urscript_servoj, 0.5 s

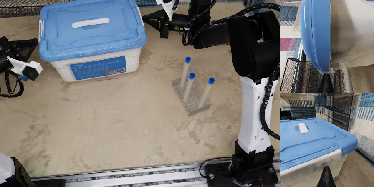R joints 9 123 75 39 -59 -9, 503 -79 158, 37 93 -9, 93 -37 0, 0. L joints 19 103 43 55 68 96, 420 282 167, 65 -76 -5, -3 4 -100, 0. Camera -119 -1 714, 51 -5 -86, -9 -100 0
servoj([0.1584, 2.1536, 1.3093, 0.6799, -1.0273, -0.1561]) # right
rq_move(255) # right
servoj([0.3393, 1.8061, 0.7424, 0.9678, 1.1847, 1.6824]) # left
rq_move(255) # left

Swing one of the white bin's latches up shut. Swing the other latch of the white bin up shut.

servoj([0.0854, 2.0643, 1.2238, 0.6506, -1.1047, -0.1850]) # right
servoj([0.4482, 1.7380, 0.7106, 0.8957, 1.3001, 1.7202]) # left
